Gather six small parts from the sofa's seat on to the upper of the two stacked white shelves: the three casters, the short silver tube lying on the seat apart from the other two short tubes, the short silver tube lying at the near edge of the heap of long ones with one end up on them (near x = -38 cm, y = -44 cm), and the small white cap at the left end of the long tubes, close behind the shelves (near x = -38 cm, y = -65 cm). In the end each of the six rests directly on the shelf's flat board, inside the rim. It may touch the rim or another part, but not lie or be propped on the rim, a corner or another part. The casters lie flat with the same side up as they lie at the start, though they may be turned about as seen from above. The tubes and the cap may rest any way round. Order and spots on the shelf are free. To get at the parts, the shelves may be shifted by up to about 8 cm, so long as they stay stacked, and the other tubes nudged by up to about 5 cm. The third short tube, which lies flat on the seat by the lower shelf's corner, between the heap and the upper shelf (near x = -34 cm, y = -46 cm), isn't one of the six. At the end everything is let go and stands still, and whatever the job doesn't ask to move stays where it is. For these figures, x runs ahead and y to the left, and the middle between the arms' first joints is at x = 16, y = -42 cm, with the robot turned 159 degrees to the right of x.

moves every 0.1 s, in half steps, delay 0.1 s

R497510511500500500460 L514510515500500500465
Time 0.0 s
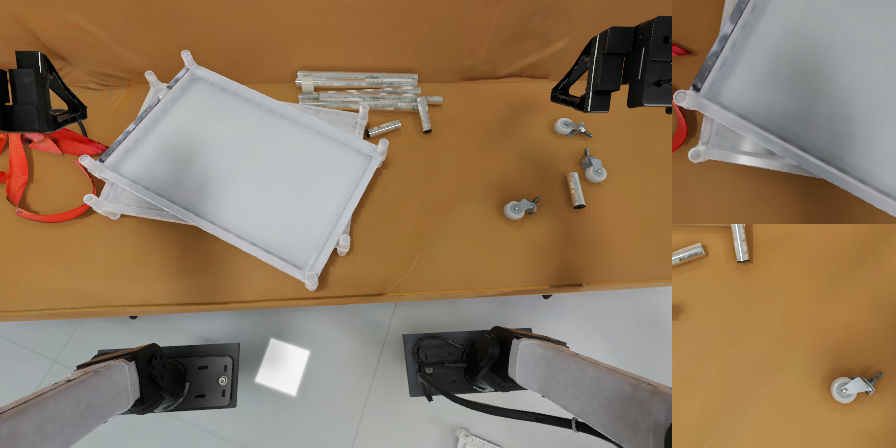C569 R573565311498586551600500503092 L426568303499589546600500502092

R492520525500500500460 L528520531500500500465
R487532538500498500478 L541532546500498500483
R482540545498498501500 L547538552
R482544545496498501500 L547542552500494500500
R482546545494498500500 L545542551500492500500
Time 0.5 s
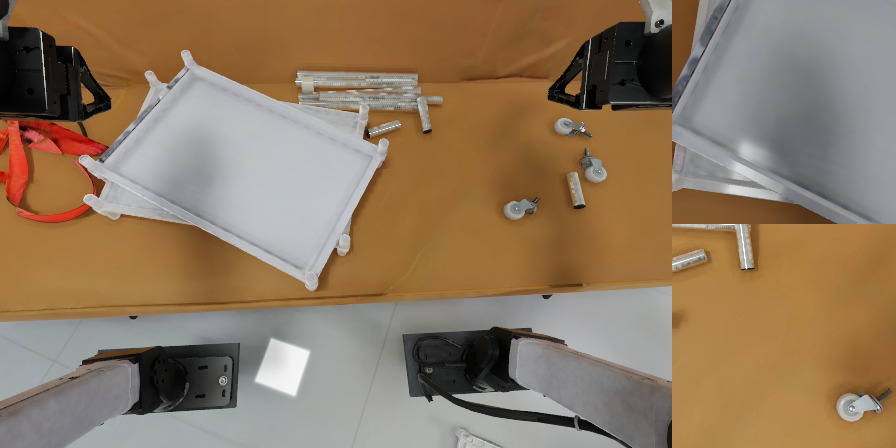C569 R571571317497586551600500506050 L433572310501588548600499499058

R482544545 L546542549500490500500
R482544545496498501500 L545542551500490500500
R483544543496498501500 L545544551499490502500
R482544545496498501500 L545544551501492502500
R482544545496498501500 L545544551501492502500
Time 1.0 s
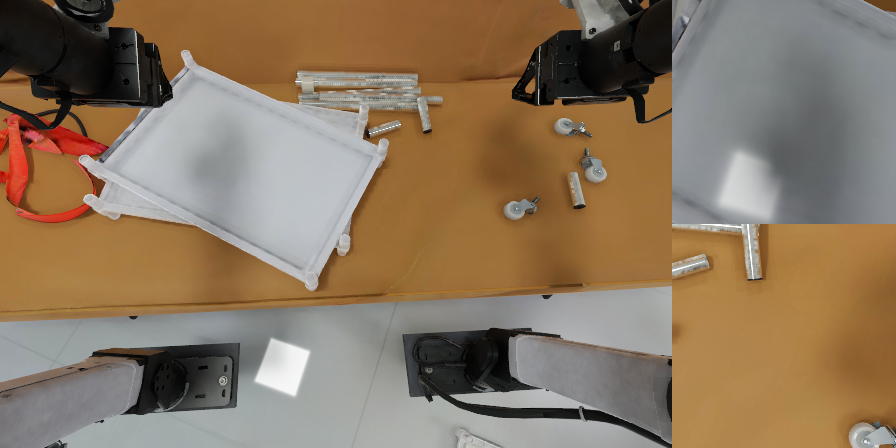C569 R568581326496588547600500509050 L444580322501587549600499500058

R482544547496496501500 L545542551501492502500
R482544547 L545542551501492502500
R479542548496496499500 L547544552501492502500
R479538550498496499500 L546542554501494502500
R479536554500496500500 L546542554502494501500
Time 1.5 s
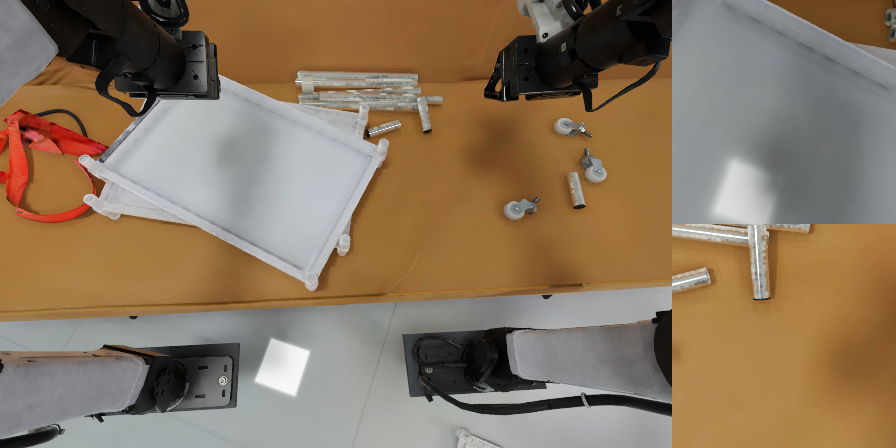C569 R565590336494590544599500513050 L455590333500587550600500501058

R481528557502496501500 L547536558504494501500
R480522559 L549526561508494500500
R478516565504496499500 L552520564510494501500
R479508571509494498500 L551516566510494501500
R479508569508494500500 L551518568510494501500
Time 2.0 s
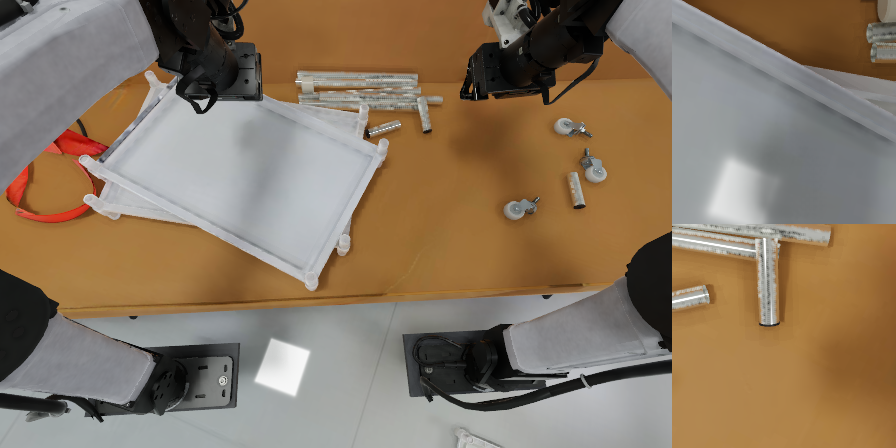C569 R562601345493591540599500517050 L465601343499587549600500503058

R480510567508494500500 L553520568510494501500
R478516565506494500500 L551522566510496501500
R477518562506492500500 L553522566511496499500
R479524556504494499500 L551522568511496499500
R480530552504494499500 L553524568510496501500
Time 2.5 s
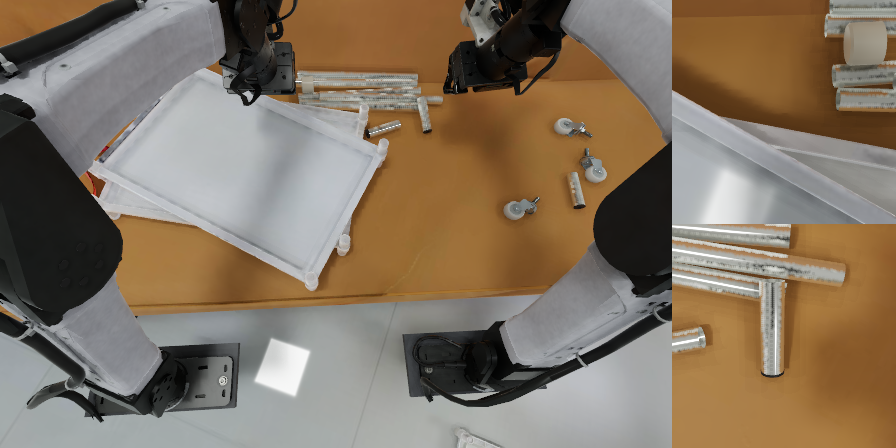C569 R559609355492592539598500519050 L475609355498586551600500504058

R481532542502496501500 L551526566510496501500
R484528533 L546524562510496501500
R486514527504496501500 L536514548508496500500
R488508519504498499500 L528508544508496500500
R489510515502498501500 L526504539509496498500
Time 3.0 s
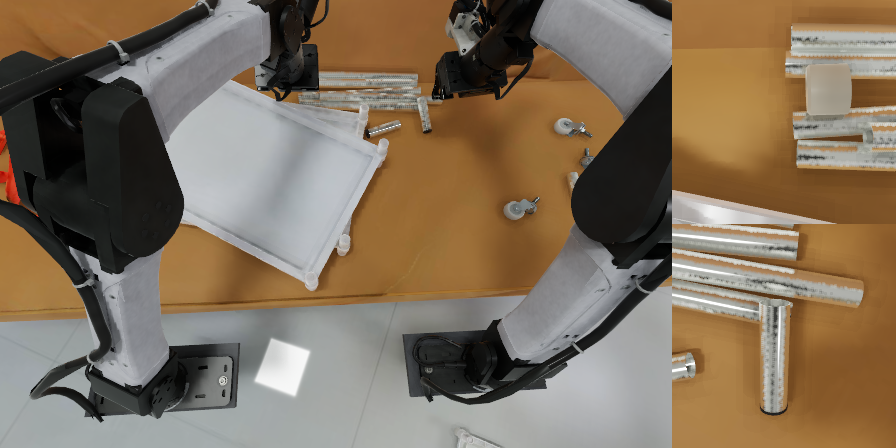C569 R558617359492593537598501521050 L483617365497585552600501505058

R490512514 L523506536508498500500
R491514510500498500500 L520506529506498500500
R491514508 L519504527506498500500
R490516505 L517502526506498500500
R490516505498498499500 L518502524506500500500
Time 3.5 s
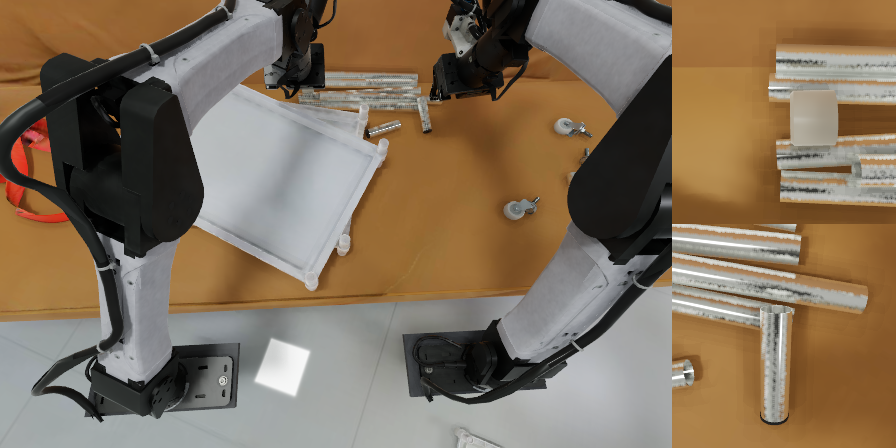C569 R557619360492593537598501521050 L485621369497585553600500506058

R491518502 L516502522506500502500
R491520502 L515502521506500502500
R491520502 L513502521506500502500
R491516502 L511498518506500502500
R491512502 L510496516506500500500
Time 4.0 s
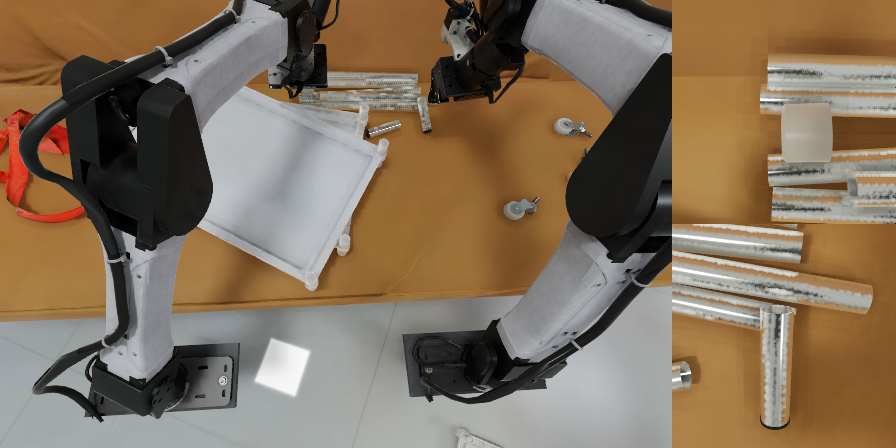C569 R557620360491593536598501521050 L486623371497585553600500506058

R493510502 L511492514506500500500
R493510504 L509492513506500500500
R493510504 L509492511
R493508504 L509492511
R493508504 L509492511
R493508504 L509492511
R493508504 L509492511
R493508504 L507494511
R493508502 L508494509
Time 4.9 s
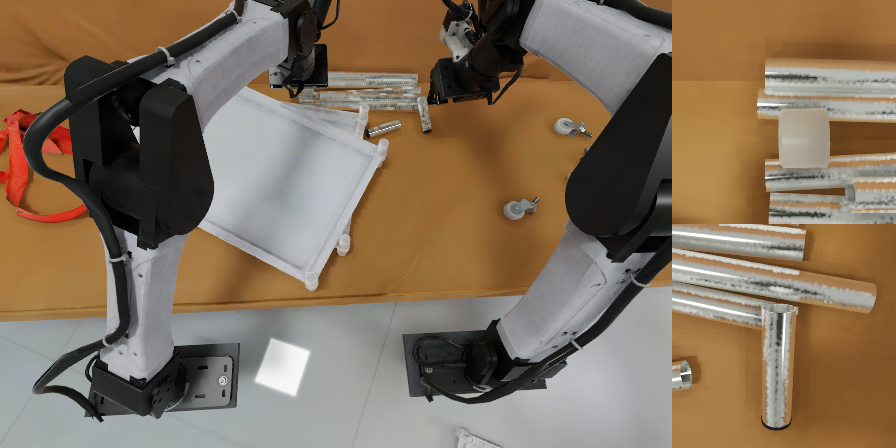C569 R557621360491593536598501521050 L486623372497585553600500506058

R496506501 L508494509
L508494509
L508494509
L508494509
L508494509
L508494509
L507496506
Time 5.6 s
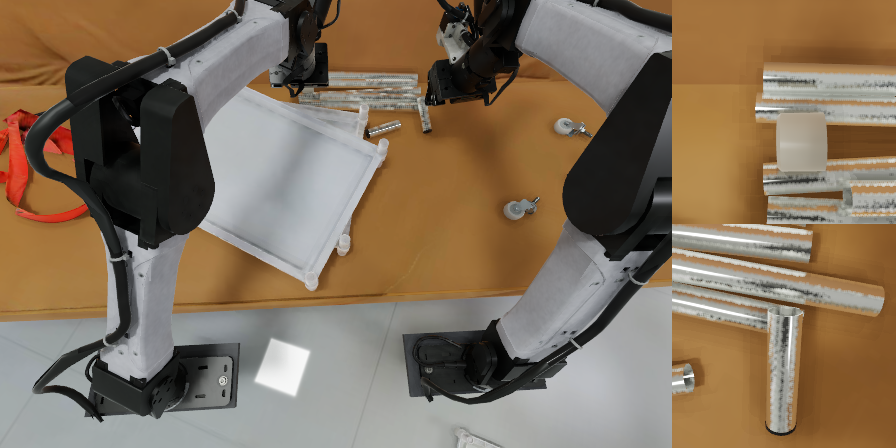C569 R556622360491593536598501522050 L486622372497584554600500506058

L505498506
L505498506
L505498506
L505498506
L505498506
L503498503
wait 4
R501520504498502499500 L500514513
R500542508 L501530525
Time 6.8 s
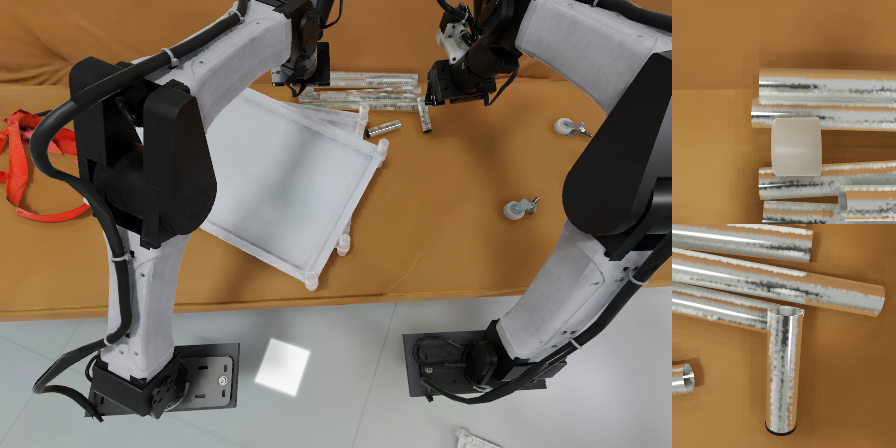C569 R556622361491593536598500522050 L487622373497583555600500505058

R499566510498506501500 L500552535
R500572508496506501500 L494562534498498501500
R501552504496506501500 L491546524
R500538506 L490532520
R498530512 L489518522
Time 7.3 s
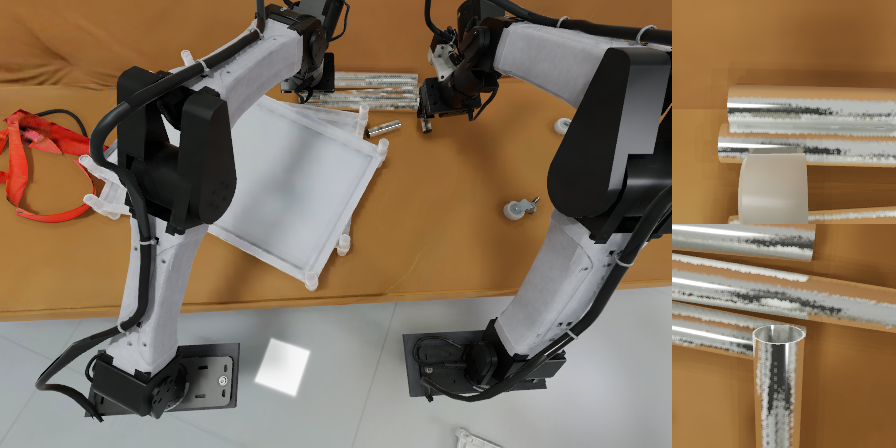C569 R556634363492593535598501520050 L489632378497584555600500505058

R498530512 L487516523
R499522504 L485516516
R499518502 L481518513
R500512506 L481514515
R498516508 L479514515
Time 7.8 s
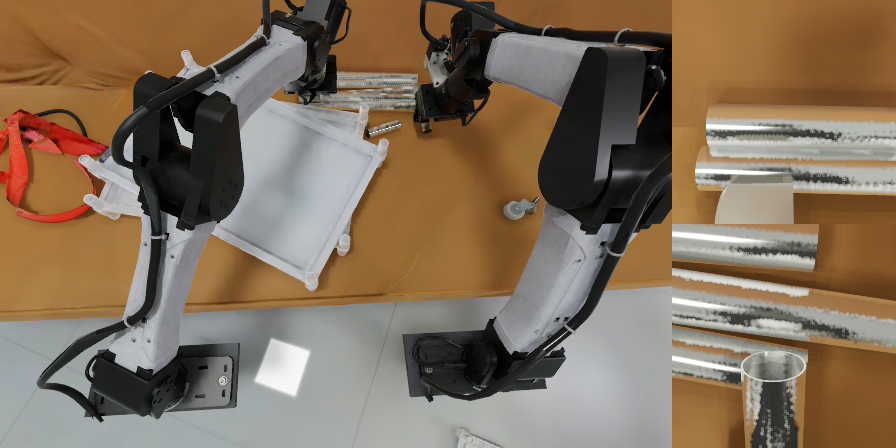C569 R555639365492593535598501519050 L491635381497583556600500505058

R499514504 L479512513
R498512506 L478514510
R500510508 L479514513
R500508506 L480512511
R500506506 L481512509
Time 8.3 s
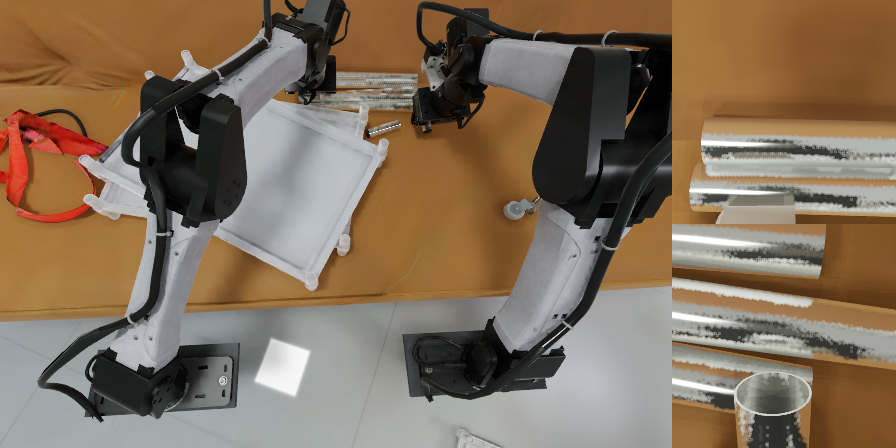C569 R555643365492593535598501519050 L490637383497583556600500506058

R500502506 L481510509
R500500506502502501460 L481508509498500501460
R501500504502502501460 L481506507498500501460
R501500502500502500473 L480506504498500501463
R504500501500502500483 L478516497493500502474
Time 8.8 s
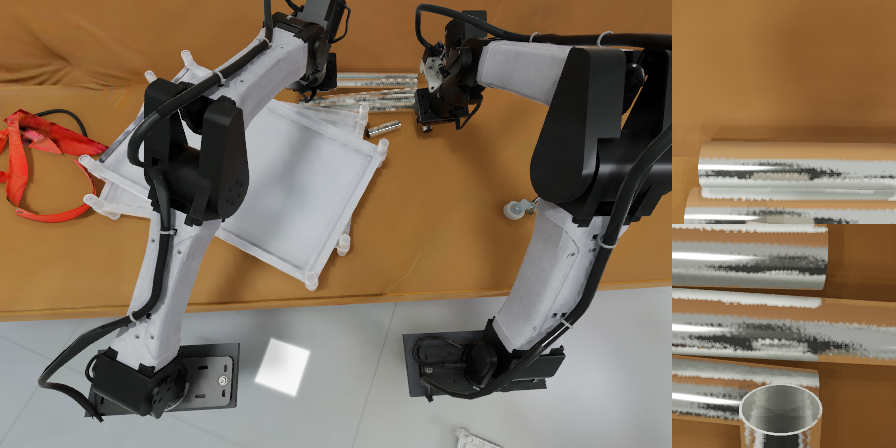C569 R555644366492593536598501519018 L491637385497582557600499506027

R502500501500502500483 L478516497493500502476
R502500501500500500483 L478516497493500502476
L480512498496500501476
L480512498
L480512498
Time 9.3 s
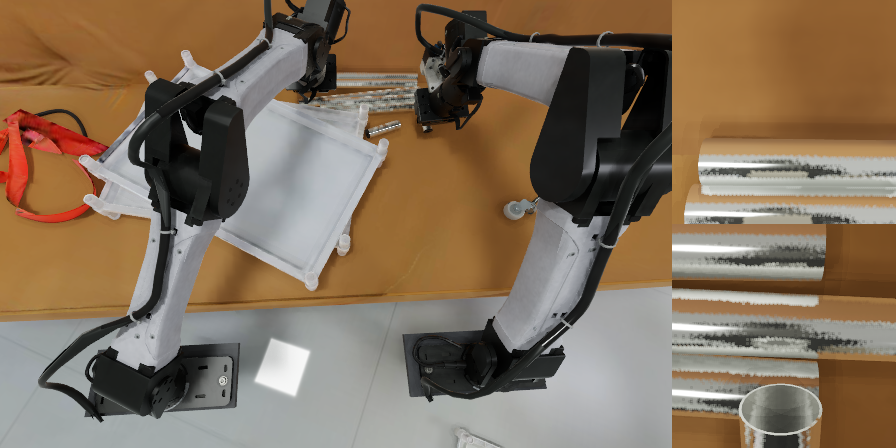C569 R555644366492593536598501518018 L490637384497582557600500505026

L480512498
L480512498
L480512498
L482512499
L482512499
L482512499
L482512499
L482512499
L482512499
L482512499
L482512499
R496476499 L476492495
R490454497 L473472492
R475430494499496498490 L461452484
R458406500501490496490 L454430480500502500490
R441388509507484498490 L454412473502506499490
R435376516511480497490 L459394471507510496490
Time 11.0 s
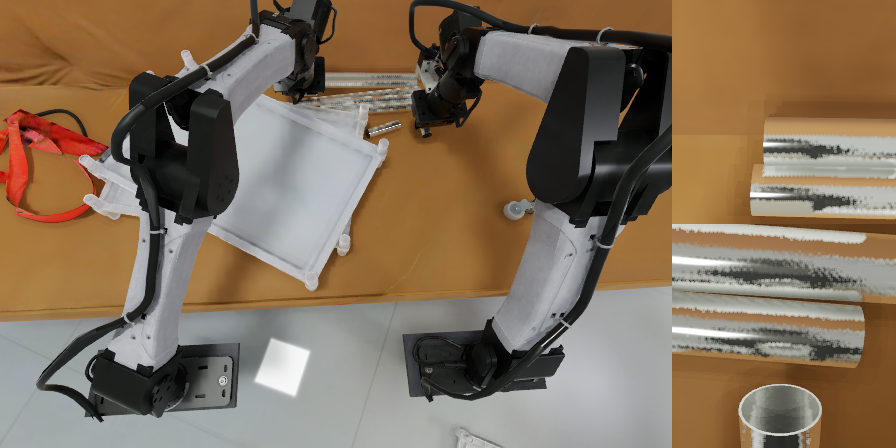C569 R552641361493596526598502521018 L483638381495585552600502506026

R434380509511476497490 L462392468510514495490
R431384506509476497490 L460402465510514495490
R429390499509476497490 L458418460507516496490
R426398496509476497486 L456428458506516495490
R426416484505474497500 L454432457506516495490
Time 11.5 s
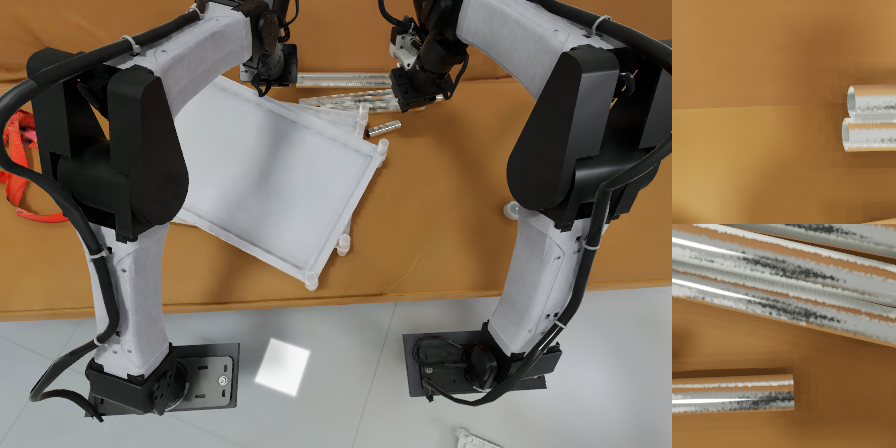C569 R538627359492598520593501536001 L472626375498585553600501501026

R427424480505474497500 L454432457507516496490
R426434476505476497500 L454432457509516497490
R427440472503476497500 L455436455509518497490
R427446465502476499495 L453440455509518497490
R429452464502478499489 L453444455507518496490
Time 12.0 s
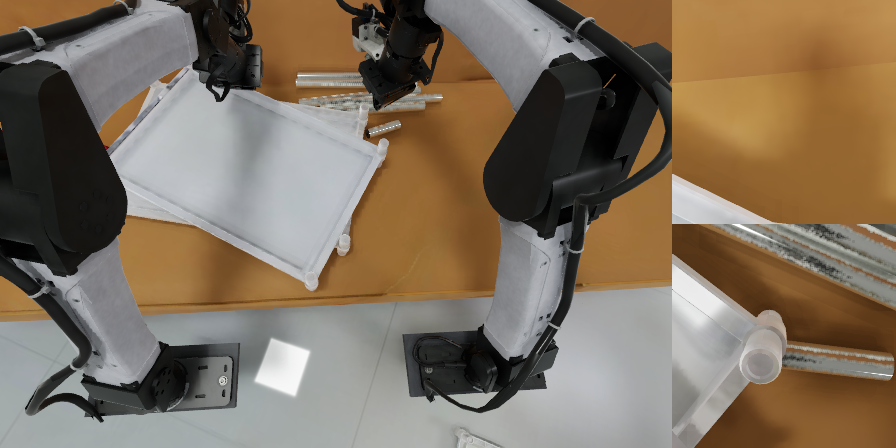C569 R524617351491599515586500552012 L458619367502584554600501495026

R432462454502478499489 L456450453507518496490
R433464453502476499489 L455456455509518497490
R437476445501476498490 L456466453509518497490
R443484441501476498490 L456474453507518496490
R451502441499476498490 L458490458507518496490
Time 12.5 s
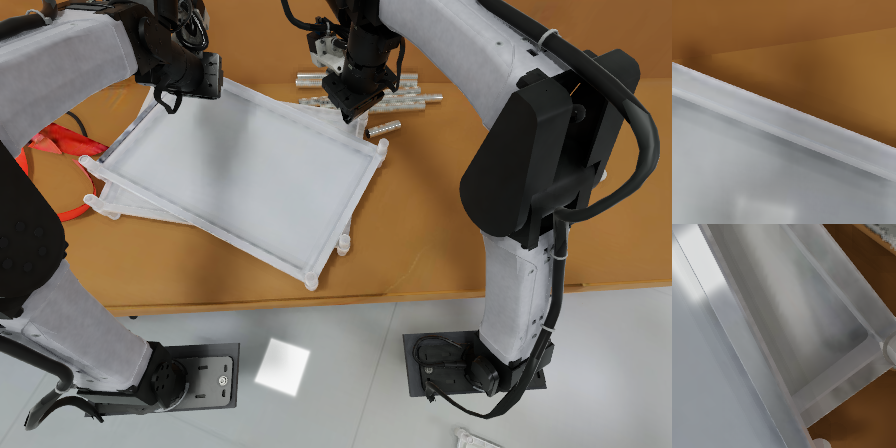C569 R510616341492599509576500565013 L445616358506583555599500489026

R458510446500478500490 L463500464507518496490
R473492465504484501490 L483496472505516497490
R482492476503490503490 L498498480505514497490
R486492485505494504490 L507496490507512496490
R486500485505496504490 L505500489506510495490
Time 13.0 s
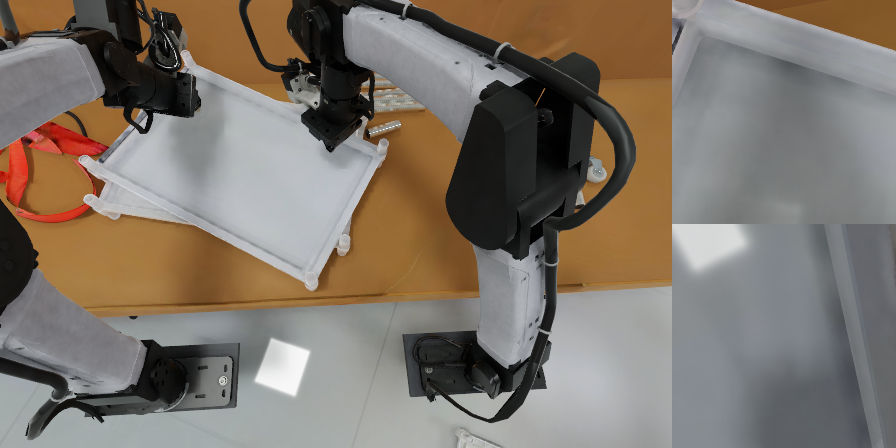C569 R503625333495600503568502573013 L436621354509583555599500484026

R488490486505496504490 L505494489503506497490
R491488489505498504490 L509494492503506497490
R492486493505500504490 L512498495505504497490
R493488494 L510502495503504497490
R491486495 L511502493
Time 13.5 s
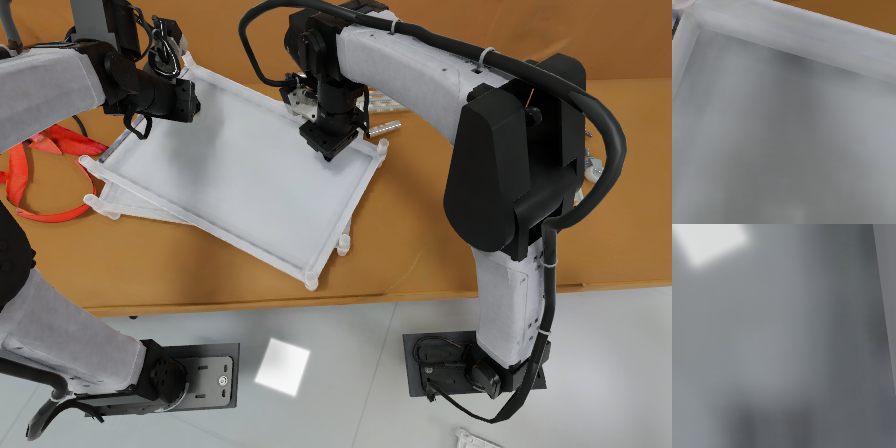C569 R502629332495600502567502574013 L435623353510582556598500482026

R493488496 L511504493
R493490496503500503490 L510508495
R493492496 L509510492
R493496496 L511510493
R493498496 L511514493497504495490
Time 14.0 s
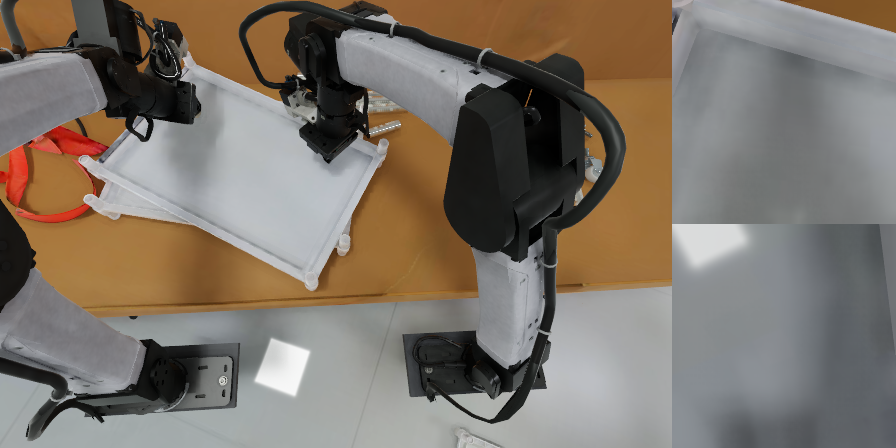C569 R502630332495600502567502574013 L435623354510582557598501482026

R493498496 L511512493497504495490
R493498494 L511510493
R493498494 L511506493
R493498496 L511506493
R493498496 L511506493
